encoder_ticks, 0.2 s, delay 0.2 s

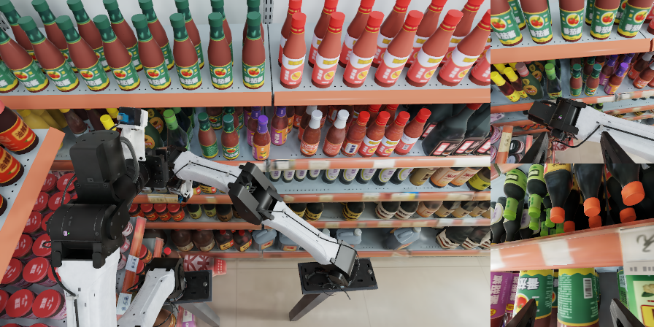R joints 59 153 140 -70 46 -100, 382 160 59, 66 -30 -69, 42 91 1, 70. L joints -5 45 84 -69 4 2, 195 199 392, 85 -16 -50, -18 -98 0, 51. Camera -172 25 881, 55 -2 -84, -7 -100 -2
2716,3789,3646,1253,2571,912,70,1989,2564,3007,1264,2099,2072,51

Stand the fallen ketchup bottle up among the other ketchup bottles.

2733,3754,3634,1231,2585,937,70,1989,2564,3007,1264,2099,2072,51
